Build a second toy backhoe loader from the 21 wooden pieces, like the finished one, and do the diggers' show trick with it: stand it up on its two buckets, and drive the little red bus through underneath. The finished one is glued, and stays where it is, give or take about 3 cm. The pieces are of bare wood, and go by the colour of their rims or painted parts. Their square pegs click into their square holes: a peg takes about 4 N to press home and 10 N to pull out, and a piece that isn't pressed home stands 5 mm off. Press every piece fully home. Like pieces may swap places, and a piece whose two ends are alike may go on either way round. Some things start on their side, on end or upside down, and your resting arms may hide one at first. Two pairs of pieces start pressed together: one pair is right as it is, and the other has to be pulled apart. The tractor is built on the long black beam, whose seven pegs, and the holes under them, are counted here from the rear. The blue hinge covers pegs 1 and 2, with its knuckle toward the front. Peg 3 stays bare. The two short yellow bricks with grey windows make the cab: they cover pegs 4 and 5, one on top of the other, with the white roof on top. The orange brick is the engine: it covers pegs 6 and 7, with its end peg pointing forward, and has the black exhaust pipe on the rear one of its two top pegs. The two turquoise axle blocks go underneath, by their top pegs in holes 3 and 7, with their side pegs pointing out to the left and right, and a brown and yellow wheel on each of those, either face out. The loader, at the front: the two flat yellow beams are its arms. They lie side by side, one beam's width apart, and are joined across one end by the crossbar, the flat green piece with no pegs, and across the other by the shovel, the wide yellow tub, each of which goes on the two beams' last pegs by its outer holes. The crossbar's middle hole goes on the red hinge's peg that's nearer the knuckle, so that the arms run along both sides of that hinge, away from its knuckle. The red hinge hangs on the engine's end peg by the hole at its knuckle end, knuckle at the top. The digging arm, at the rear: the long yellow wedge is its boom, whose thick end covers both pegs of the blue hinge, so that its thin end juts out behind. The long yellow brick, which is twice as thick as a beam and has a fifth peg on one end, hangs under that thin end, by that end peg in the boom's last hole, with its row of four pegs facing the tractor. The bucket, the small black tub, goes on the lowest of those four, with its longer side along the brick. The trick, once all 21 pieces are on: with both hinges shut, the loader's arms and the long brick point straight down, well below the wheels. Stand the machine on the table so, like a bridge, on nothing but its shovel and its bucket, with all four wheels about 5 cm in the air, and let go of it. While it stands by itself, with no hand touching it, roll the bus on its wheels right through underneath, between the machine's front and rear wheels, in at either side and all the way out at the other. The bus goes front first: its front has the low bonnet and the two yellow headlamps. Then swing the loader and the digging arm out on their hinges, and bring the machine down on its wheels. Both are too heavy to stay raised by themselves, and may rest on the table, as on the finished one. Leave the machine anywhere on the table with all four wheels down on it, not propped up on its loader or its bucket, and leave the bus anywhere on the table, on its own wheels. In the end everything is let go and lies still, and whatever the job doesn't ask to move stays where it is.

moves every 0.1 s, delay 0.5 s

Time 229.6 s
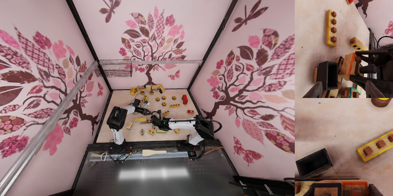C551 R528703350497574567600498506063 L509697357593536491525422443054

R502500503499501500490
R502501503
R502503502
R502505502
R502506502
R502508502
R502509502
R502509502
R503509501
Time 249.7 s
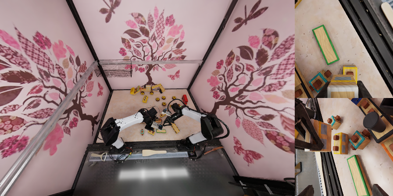C551 R536693329426559467528572564074 L515694315543587477453500412031

R498496498497500503500 L499501490495502500490
R498496498497500502500 L499500490495502499490
R498496498497500502500 L499500490495502499490
R498496498497500502500 L498500490495502500490
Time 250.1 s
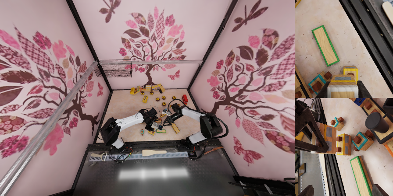C551 R535692329424555465526575561074 L516696315543587477452500412031

R498496498498500502500 L498499490495502500490
R498496498498500502500 L498499490495502500490
R498495498498500502500 L498499490495502500490
R498495498498500502500 L498499490495502500490
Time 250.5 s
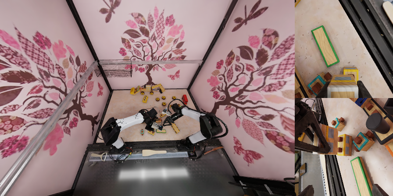C551 R535692329423554465525575561074 L516696315543587477452501412031

R498495498498500502500 L498499490495502500490
R498495498498500502500 L498500492496502500490
R498495498498500502500 L498500494
R498496498 L498501496
R499496499 L498501497
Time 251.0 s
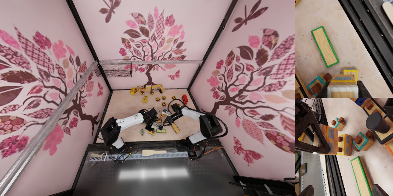C551 R535692329424554465525575561074 L516696314544587476452500412031

R499497500 L498501497
R499498500 L498501497
R499498501 L498501497
R499498501 L498501497
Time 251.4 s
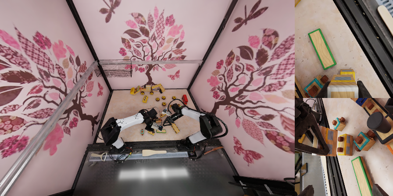C551 R535692328423553464525576560074 L516696313544586473451498413031

R499498501 L498501497
R499498501 L498501498
L498501498
hold
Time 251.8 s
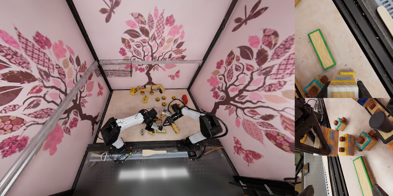C551 R535692328423552464525577559074 L516696313544586473451498413031

hold
hold
hold
L497503500500499501490
L495505501
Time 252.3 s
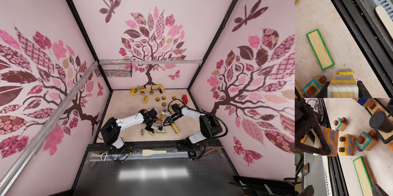C551 R535692328423552464524577559074 L516696312543586472450497413031

L495507501
L497507502
L499505504502498498490
L501503505503498498490
L503501506503498497490
L504500507503498497490
L504499507503498497490
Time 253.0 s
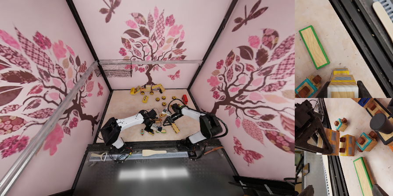C551 R535691328423552464524577559074 L514698311541586470450494413031

L503498507502498498490
L503497506502498498490
L502497506502498498490
L502497506502498498490
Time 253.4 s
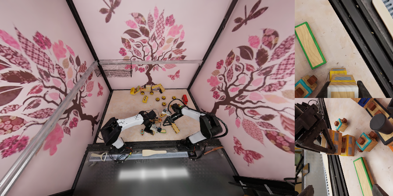C551 R535691328423552464524577559074 L513701311541586470450494413031

L502497506502498499490
L502497505
L502497506502498499490
L502497506502498499490
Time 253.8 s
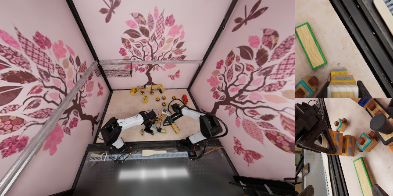C551 R535691329423552464524577559074 L513701311542586471450495413031

L502497506502498499490
L502497506502498499490
L502497506502498499490
L502497506502498499490
L502497505
L502497504
L501498503
L501498503
L500498503
L500498503
L500498503
L500498502
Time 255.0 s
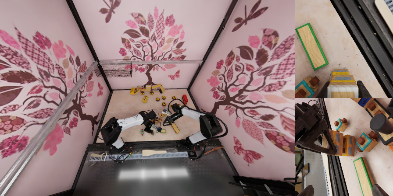C551 R535691329423552464524577559074 L514701311542586471451495413031

L500498502
L500498502
L500497503502499499490
L500497503
L500497503
L500498502
L500499502
L500499502
L499499502
L499499502
L499499502
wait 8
